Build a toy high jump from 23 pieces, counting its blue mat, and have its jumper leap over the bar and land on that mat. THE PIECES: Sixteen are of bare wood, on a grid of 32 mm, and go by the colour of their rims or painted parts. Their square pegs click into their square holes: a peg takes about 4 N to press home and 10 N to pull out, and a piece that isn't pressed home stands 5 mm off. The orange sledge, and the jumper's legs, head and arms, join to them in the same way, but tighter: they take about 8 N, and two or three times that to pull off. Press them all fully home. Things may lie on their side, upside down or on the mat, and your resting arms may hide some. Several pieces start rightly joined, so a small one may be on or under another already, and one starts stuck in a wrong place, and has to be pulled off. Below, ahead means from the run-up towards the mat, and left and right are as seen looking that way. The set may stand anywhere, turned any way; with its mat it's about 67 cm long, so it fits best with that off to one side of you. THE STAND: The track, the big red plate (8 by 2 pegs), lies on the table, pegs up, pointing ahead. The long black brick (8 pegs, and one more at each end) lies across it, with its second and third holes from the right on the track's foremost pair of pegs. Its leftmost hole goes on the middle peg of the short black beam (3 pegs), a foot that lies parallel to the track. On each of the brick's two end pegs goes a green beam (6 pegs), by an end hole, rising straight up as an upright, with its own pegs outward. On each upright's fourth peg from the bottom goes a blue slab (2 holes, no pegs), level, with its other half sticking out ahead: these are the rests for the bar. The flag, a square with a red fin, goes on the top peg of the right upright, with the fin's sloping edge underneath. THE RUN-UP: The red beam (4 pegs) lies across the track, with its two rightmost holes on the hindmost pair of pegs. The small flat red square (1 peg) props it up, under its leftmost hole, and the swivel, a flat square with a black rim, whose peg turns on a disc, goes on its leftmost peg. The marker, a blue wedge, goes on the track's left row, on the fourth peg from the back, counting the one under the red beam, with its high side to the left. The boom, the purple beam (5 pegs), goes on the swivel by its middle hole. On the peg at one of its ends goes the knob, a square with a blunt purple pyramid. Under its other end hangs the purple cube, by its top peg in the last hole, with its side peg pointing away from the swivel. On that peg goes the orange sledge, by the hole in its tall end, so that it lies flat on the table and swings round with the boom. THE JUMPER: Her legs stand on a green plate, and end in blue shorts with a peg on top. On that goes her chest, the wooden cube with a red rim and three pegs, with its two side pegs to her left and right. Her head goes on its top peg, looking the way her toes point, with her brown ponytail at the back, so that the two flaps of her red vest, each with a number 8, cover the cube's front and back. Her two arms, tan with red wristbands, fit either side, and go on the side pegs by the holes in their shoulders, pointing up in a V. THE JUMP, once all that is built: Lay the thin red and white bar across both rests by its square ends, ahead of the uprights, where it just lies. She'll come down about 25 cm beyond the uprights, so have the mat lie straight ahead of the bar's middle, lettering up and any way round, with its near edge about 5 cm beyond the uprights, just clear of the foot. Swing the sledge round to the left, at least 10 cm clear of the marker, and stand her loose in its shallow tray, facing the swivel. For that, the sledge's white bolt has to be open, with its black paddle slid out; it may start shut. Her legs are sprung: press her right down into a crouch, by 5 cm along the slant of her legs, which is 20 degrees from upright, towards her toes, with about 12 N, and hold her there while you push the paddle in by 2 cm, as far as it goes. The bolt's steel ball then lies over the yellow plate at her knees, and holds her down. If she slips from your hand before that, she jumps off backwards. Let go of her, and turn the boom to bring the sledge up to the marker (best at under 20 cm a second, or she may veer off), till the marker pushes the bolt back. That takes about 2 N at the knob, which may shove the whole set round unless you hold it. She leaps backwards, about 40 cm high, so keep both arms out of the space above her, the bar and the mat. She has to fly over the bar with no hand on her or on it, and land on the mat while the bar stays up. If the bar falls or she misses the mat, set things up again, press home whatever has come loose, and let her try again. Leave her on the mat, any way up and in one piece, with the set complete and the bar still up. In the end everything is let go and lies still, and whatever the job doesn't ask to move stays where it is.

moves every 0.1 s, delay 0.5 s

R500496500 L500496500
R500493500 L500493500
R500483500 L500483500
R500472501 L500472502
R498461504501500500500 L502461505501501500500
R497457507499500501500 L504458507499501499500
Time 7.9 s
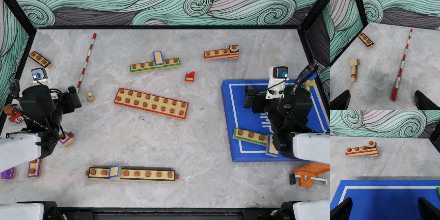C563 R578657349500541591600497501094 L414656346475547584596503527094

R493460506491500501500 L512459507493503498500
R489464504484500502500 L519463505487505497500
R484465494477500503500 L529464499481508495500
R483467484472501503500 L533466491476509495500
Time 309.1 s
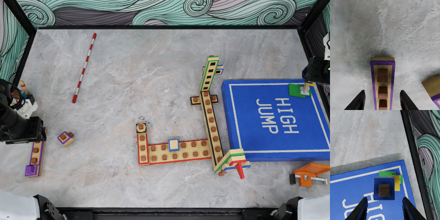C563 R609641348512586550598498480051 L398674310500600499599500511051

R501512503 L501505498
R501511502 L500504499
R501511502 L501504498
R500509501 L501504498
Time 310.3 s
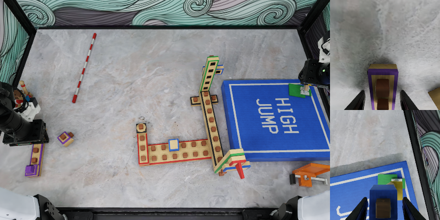C563 R610646350512587549598498480051 L398678310499600499599501511051

R500499500500500500479 L501500500500501499482
R500499500500500500487 L501500500500501499488
R500499500500500500487 L501499500500501499488
R500499500500500500487 L500499500500501500488
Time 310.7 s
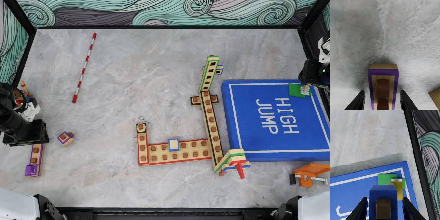C563 R610646350512587549598498480044 L398678310499600499599501512044

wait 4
R500495500 L500495500
R500491500 L500491500
R499482500 L500481500
R498474500 L501471501
R488466500500497500490 L502460504502505500490
R478462500500494501490 L505452505503509501490
R460460499500489501490 L510449503502516501490
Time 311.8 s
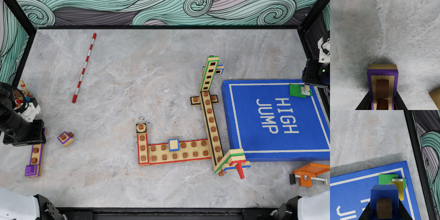C563 R610646350511587549598498480029 L398678310500600499599501511031

R447459497499486501490 L516449499500522500490
R439458492499483501490 L520451495499526500490
R437455488500482501490 L521452492499528499490
R444458483500484501490 L519464490499526499490
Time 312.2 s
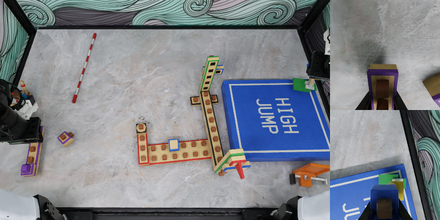C563 R610638352511586550598498481029 L398672310500600498600500510031

R451461480501486501490 L517475491500523499490
R457465479500487501490 L516484492500521499490
R471475482500490501490 L512488495501515500490
R471475481500490501490 L511495497502515500490
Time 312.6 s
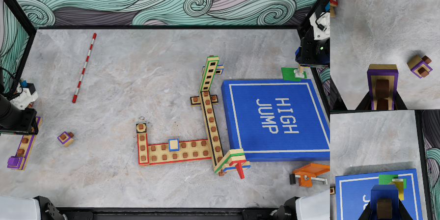C563 R595627354504586550600498495029 L402658311499600499599501490031

R469475478501489500490 L511502498503516500490
R462469476502487500490 L513508497502518500490
R469471480503489500490 L510507499503514500490
R472470478502489501490 L509507502504514500490
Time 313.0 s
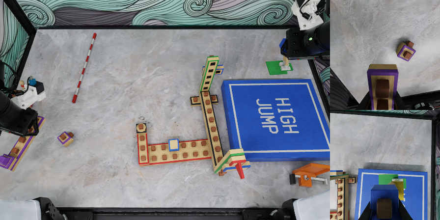C563 R580617352497586551600499509029 L406652309500600497595499468031

R472472475501489501490 L509509502505515500490
R466471471501486501490 L511512501505517500490
R472477474501488501490 L509508502505514500490
R473479472500491501490 L508509504505512500490
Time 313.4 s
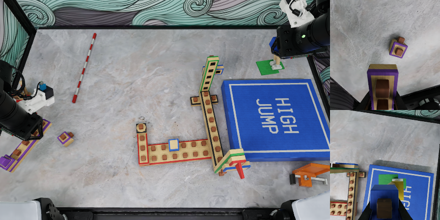C563 R571612348492586549598499518029 L409654307500600495589498454031

R472478470500493502490 L507511505506512500490
R473479473500495502490 L507511503505511500490
R473484475498503504490 L505510504505508500490
R474490478496511506490 L504507507505505500490
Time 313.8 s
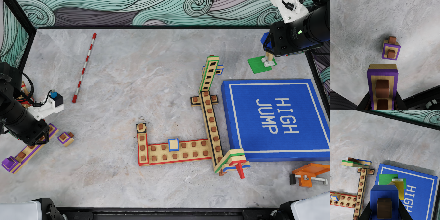C563 R562605344486586549596500527029 L412659305500600494582497442031

R472496480494518507490 L503504507505503500490
R472499483494523508490 L503501505504502500490
R474502485494527508490 L503500504503502500490
R475505488493529508490 L503499503503501500490
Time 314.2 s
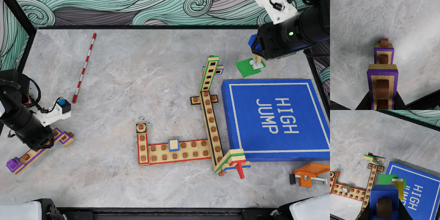C563 R552600338481586547594502534029 L414664304500600495575497434031

R475506488494530508490 L503499502
R475505488495531508490 L503499502
R475504486497532508490 L502498502
R476502486498532509490 L501497503
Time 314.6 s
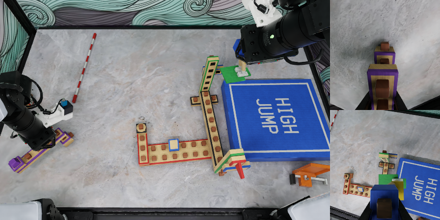C563 R542599332481587545597510522029 L414665305499600497574498432031

R477505488499531508490 L501498502
R478508490499530506490
R479519498500525501490
R480528505500521497490
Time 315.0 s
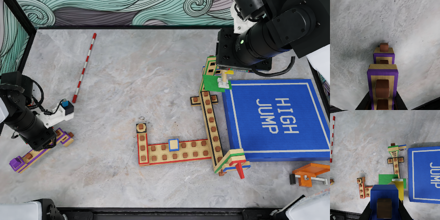C563 R531601328485589544598518497029 L414666305499600498573499432031

R487527508500516495490
R489531512501512493490
R490534512501509491490
R488538512502507490490
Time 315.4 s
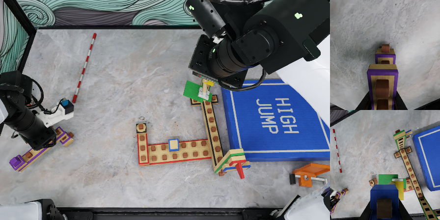C563 R521603323489589544592526472029 L414665306499600499573500431031

R492531509501504491490
R492533508502504490490
R493533508502503490490
R491540508502503488490
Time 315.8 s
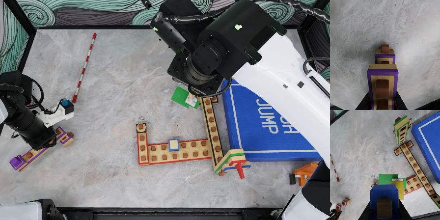C563 R514612325498590543588522458029 L415665306499600499573500431031

R494534505501503490490
R495535504502503489490
R496535503503503489490
R495540503503502488490
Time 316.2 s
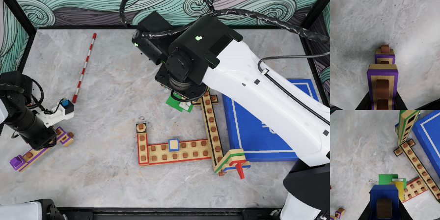C563 R510622328506591542588516454029 L415665306499600499573500431031

R496544502502502488490
R499540502502502489490
R502532502503502491490
R504521502503501493490
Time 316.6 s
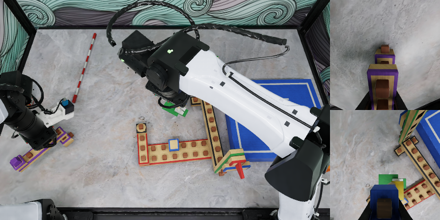C563 R506633329513590541587509452029 L415665306499600499573500431031

R505517501503500494490
R506516500503500494490
R506517499502500494490
R506515499502500494490
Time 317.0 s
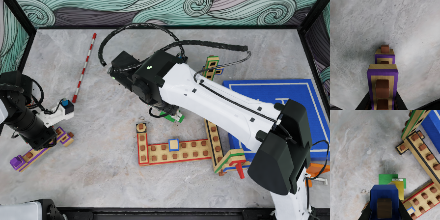C563 R502646330520589540587503451029 L415665306499600499573500431031

R506514499502500494490
R507515498501499494490
R508515498501499493490
R507513497501499493490
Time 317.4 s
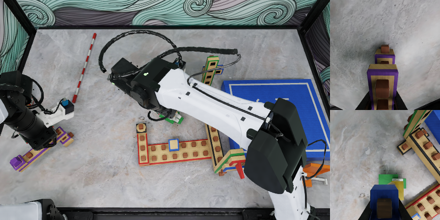C563 R502651331521589541587503450029 L415665306499600499573500431031

R507511498501499494490
R508509497501499494490
R508507497501499494490
R508505497501499493490
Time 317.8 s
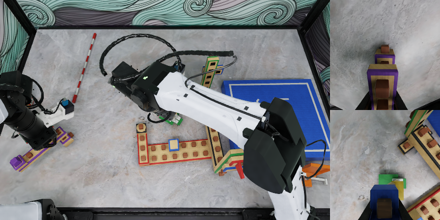C563 R502654331521588542586503450029 L415665306499600499573500431031

R508504497501499494490
R508504497501499493490
R508504497500499494490
R506502498500500495490
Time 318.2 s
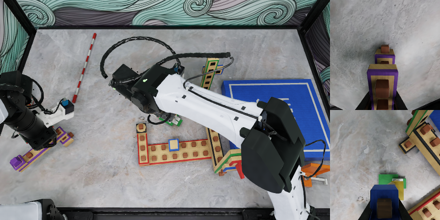C563 R501656331521588542586503450029 L415665306499600499573500431031

R506502498500500497490
R505502498
R502501499
R499498500
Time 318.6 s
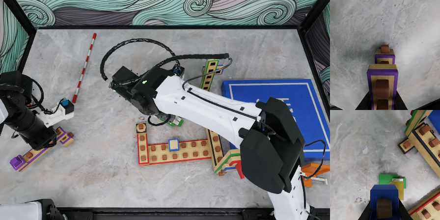C563 R502656331523588543587502450029 L415665306499600499573500431031

R498497500
R498497501
R498497501
R499497501
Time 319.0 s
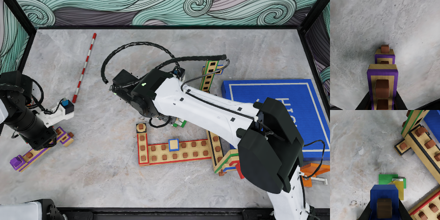C563 R504657330526587543587498450029 L415665306499600499573500431031

R499497501
R499498501
R499498501
R499498501
R499498501 L500503499
R499498501 L501506499
R499498501 L501507500
R499498500 L500506502
R499498501 L499505504
R499498500 L499505503
R499498500 L499505502
R499498501 L499504502
R499498500 L499503502
